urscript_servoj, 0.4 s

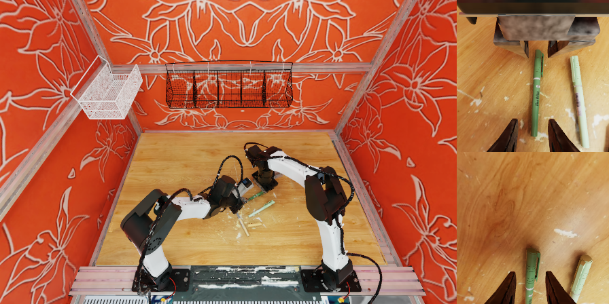R joints 32 123 98 -65 5 88, 356 -98 37, 4 -8 -100, -83 -56 1, 32. L joints -41 99 44 13 12 11, 303 -4 49, 42 -63 -65, -83 -55 0, 33. Camera -131 54 877, 64 1 -77, 0 -100 -1
servoj([0.5557, 2.1516, 1.7090, -1.1336, 0.0930, 1.5324]) # right
rq_move(166) # right
servoj([-0.7224, 1.7294, 0.7745, 0.2261, 0.2047, 0.1834]) # left
rq_move(164) # left

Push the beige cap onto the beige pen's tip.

servoj([0.5989, 2.0372, 1.6909, -1.1373, 0.2111, 1.1874]) # right
rq_move(164) # right
servoj([-0.8366, 1.5685, 0.7637, 0.1003, -0.0207, -0.0382]) # left
rq_move(163) # left
